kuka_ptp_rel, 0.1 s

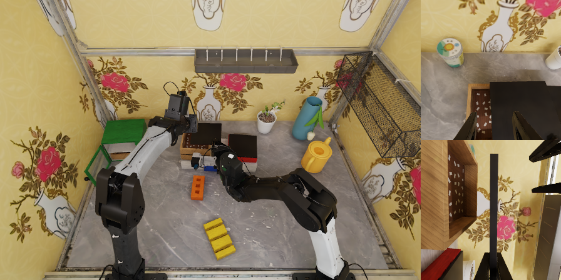R joints 45 122 69 48 29 -88, 466 42 176, 96 27 -7, 7 2 100, 6. L joints -19 110 101 -32 -4 -14, 519 145 236, 73 -17 -66, -10 -99 14, 38. Camera -130 61 894, 65 0 -76, 0 -100 0

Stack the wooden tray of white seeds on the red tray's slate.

R: PTP_REL {A1 0.57, A2 -3.73, A3 -0.71, A4 -6.37, A5 -0.59, A6 2.07}
R: GRIP(0.0)
L: GRIP(37.6)
